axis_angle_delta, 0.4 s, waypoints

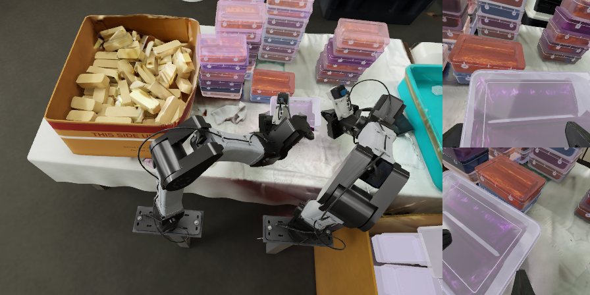R 340 -267 146, 71 44 -56, 58 -81 9, 0. L 331 -141 140, 90 -22 -38, -14 -96 23, 92. Camera -164 32 839, 46 2 -89, 7 -100 1

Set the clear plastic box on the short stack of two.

right position: 9.8 4.6 2.3; rotation: 0.42 -0.30 0.86 14.0
left position: 7.9 -0.8 4.1; rotation: -0.59 -0.35 0.73 6.9; gripper: 9.2
